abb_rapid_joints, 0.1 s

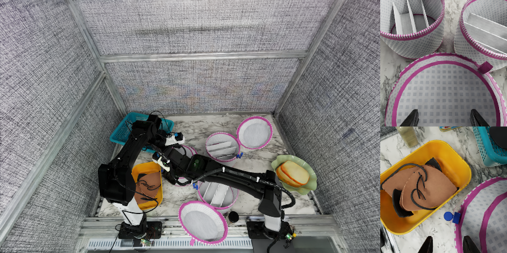R joints 68 111 104 -42 2 4, 210 175 204, 29 56 -77, 88 -47 -1, 28. L joints -10 100 92 -75 45 78, 315 129 208, -5 -71 -70, -100 3 4, 51. Camera -104 47 903, 64 2 -77, 0 -100 -2
T_ROB_R: MoveAbsJ [67.8,111.5,104.1,-42.4,2.5,4.3], vmax, fine, tool0;
T_ROB_R: g_MoveTo 27.7;
T_ROB_L: MoveAbsJ [-10.2,100.4,91.6,-74.5,44.6,78.0], vmax, fine, tool0;
T_ROB_L: g_MoveTo 51.2;

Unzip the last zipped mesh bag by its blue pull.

T_ROB_R: MoveAbsJ [68.2,113.1,105.5,-39.9,5.3,5.9], vmax, fine, tool0;
T_ROB_L: MoveAbsJ [-10.5,100.5,92.5,-74.2,44.6,78.1], vmax, fine, tool0;
T_ROB_L: g_MoveTo 52.0;
